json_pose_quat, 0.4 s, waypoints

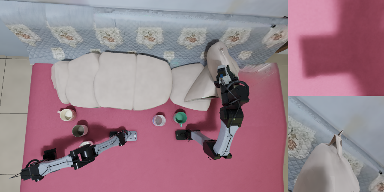R 370 -270 501, 97 -12 -21, 5 -74 67, 27. L -122 688 86, 8 8 -99, 97 22 10, 92. Camera 117 200 1220, 15 -9 -98, -1 -100 9
{"right": {"position": [0.370, -0.270, 0.501], "rotation": [0.266, 0.740, 0.242, 0.569], "gripper": 0.027}, "left": {"position": [-0.122, 0.688, 0.086], "rotation": [0.006, 0.623, 0.780, 0.057], "gripper": 0.092}}

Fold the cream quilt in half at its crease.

{"right": {"position": [0.379, -0.221, 0.498], "rotation": [0.375, 0.703, 0.300, 0.525], "gripper": 0.000}, "left": {"rotation": [0.005, 0.623, 0.780, 0.057]}}
